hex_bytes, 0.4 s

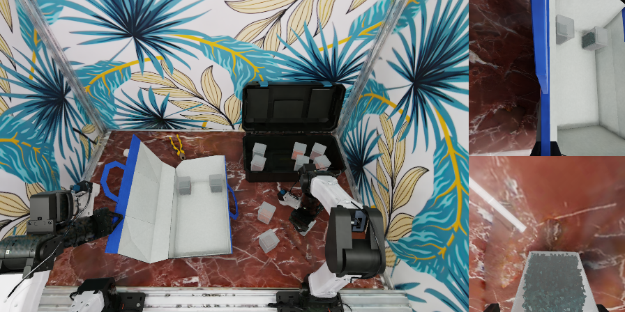R 255 830 357, 7 99 -10, 69 2 73, 67. L -315 639 286, 34 73 60, 88 -47 7, 5. Camera 884, 1 78 62, 100 -1 0

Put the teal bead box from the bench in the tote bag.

7FA7FD7F380180181190B800800800800800800FFF
